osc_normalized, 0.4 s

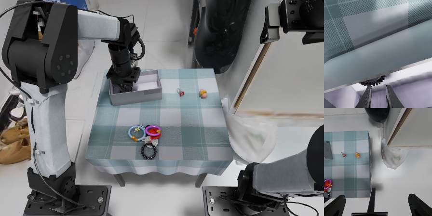R 271 -283 321, 46 -2 -89, -1 -100 1, 92. L 375 119 37, -1 0 -100, -19 -98 0, 23. Camera -107 -19 571, 60 1 -80, 1 -100 0

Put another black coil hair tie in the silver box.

[0.000, 0.000, 0.000, 0.000, 0.000, 0.000, -1.00, 0.000, -0.032, 0.380, -0.010, -0.042, 0.000, 0.49]
